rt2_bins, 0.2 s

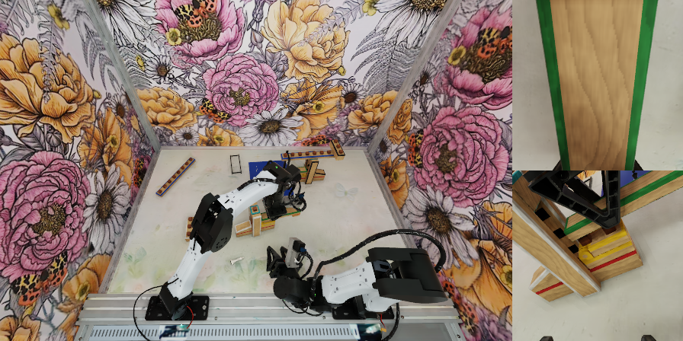R 166 -25 77, 90 33 -29, 16 -86 -48, 54. L 298 -20 90, -1 -1 -100, -97 -24 1, 31. Camera -124 54 866, 64 -1 -77, -1 -100 1

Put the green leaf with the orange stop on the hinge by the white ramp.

0 128 128 128 128 128 128 106 127 131 126 130 127 129 255
